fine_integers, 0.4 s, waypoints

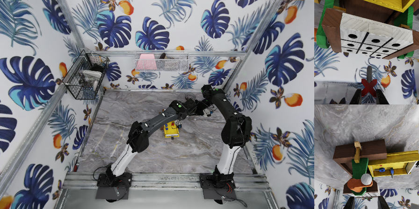R 399 -175 158, 6 53 -84, -99 11 0, 29. L 403 -37 190, 71 22 -67, -36 93 -8, 19. Camera -137 54 907, 63 0 -78, 1 -100 0
39855,-17499,15770,-17775,19963,5210,2936,40281,-3719,19018,-4683,22616,930,1884

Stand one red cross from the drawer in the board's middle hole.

39866,-17491,15836,-17801,19942,5217,3085,40687,-4315,17218,-4395,23129,1057,744
